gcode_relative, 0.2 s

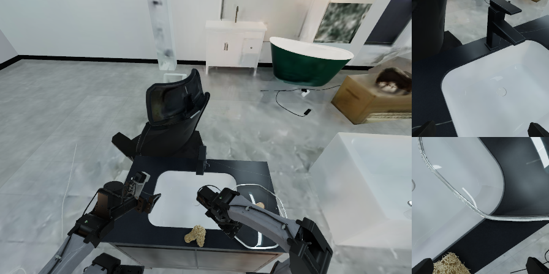R 191 -111 99, 14 -12 -98, -65 -76 0, 91. L 268 200 200, 74 -43 -51, -50 -87 0, 91. Camera -72 -36 876, 70 2 -71, 4 -100 1

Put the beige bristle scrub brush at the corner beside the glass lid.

T1 G91 G1 X-11.8 Y25.9 Z-4.8 A-1.5 B-1.3 C3.8 S92.0
T2 G91 G1 X0.0 Y0.0 Z0.0 A0.0 B0.0 C0.0 S91.8
